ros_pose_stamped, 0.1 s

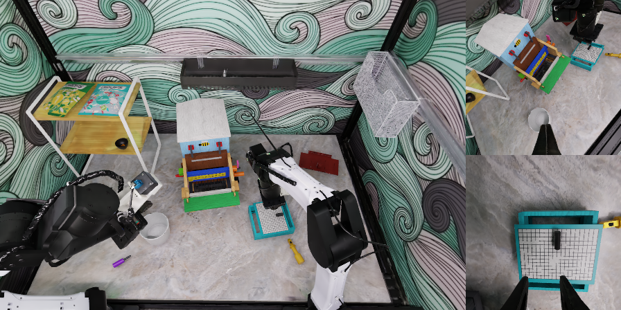R 327 -193 109, 10 -18 -98, -98 -18 -7, 32. L 158 122 382, 68 -39 -62, -68 -67 -31, 0. Camera -124 -68 885, 65 1 -76, 1 -100 0
right_pose: {position: {x: 0.3272, y: -0.1930, z: 0.1090}, orientation: {x: 0.763, y: -0.639, z: 0.095, w: 0.036}}
right_gripper: {position: 0.0323}
left_pose: {position: {x: 0.1584, y: 0.1219, z: 0.3822}, orientation: {x: 0.805, y: -0.406, z: 0.432, w: 0.026}}
left_gripper: {position: 0.0000}

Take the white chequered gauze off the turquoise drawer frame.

right_pose: {position: {x: 0.3152, y: -0.2090, z: 0.1000}, orientation: {x: 0.762, y: -0.634, z: 0.101, w: 0.082}}
right_gripper: {position: 0.0322}
left_pose: {position: {x: 0.1582, y: 0.1217, z: 0.3822}, orientation: {x: 0.805, y: -0.406, z: 0.432, w: 0.026}}
